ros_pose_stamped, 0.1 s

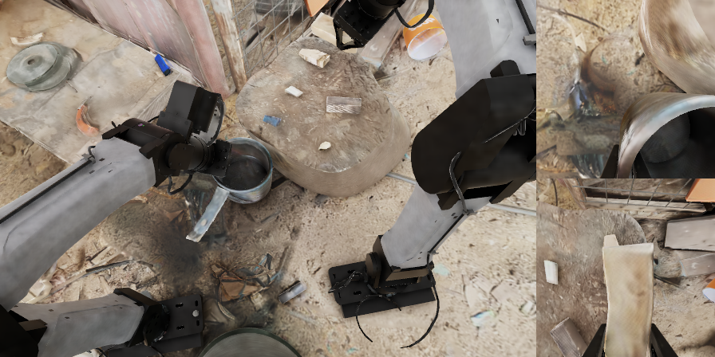R 398 -234 260, 35 11 -93, 62 -78 14, 37. L 292 51 103, 39 -18 -90, -41 -91 1, 12. Camera -12 -33 643, 40 -2 -92, -18 -98 -5
right_pose: {position: {x: 0.3976, y: -0.2339, z: 0.2604}, orientation: {x: 0.924, y: 0.334, z: 0.186, w: 0.006}}
right_gripper: {position: 0.0369}
left_pose: {position: {x: 0.2919, y: 0.0508, z: 0.1034}, orientation: {x: 0.954, y: -0.206, z: 0.213, w: 0.049}}
left_gripper: {position: 0.0117}

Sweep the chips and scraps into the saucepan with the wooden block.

right_pose: {position: {x: 0.4176, y: -0.2431, z: 0.2522}, orientation: {x: 0.918, y: 0.352, z: 0.182, w: 0.006}}
right_gripper: {position: 0.0000}
left_pose: {position: {x: 0.2920, y: 0.0482, z: 0.0995}, orientation: {x: 0.952, y: -0.219, z: 0.201, w: 0.069}}
left_gripper: {position: 0.0000}
